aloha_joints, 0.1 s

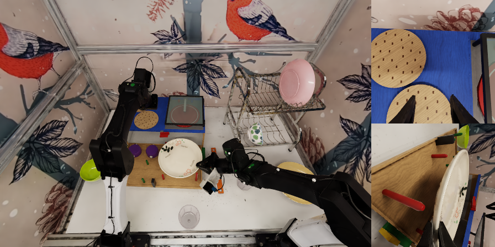R joints 38 88 43 8 -28 -106, 273 3 126, 27 80 -54, 24 48 84, 6. L joints -9 130 138 -64 -4 -6, 553 237 224, 55 0 -83, -2 -100 -1, 44. Camera -48 61 797, 64 0 -77, -1 -100 -1
[-0.149, 2.264, 2.411, -1.122, -0.063, -0.102, 0.48, 0.655, 1.528, 0.742, 0.143, -0.481, -1.858, 0.07]

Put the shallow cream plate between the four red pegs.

[-0.149, 2.264, 2.411, -1.122, -0.063, -0.102, 0.49, 0.652, 1.533, 0.744, 0.145, -0.489, -1.858, 0.00]
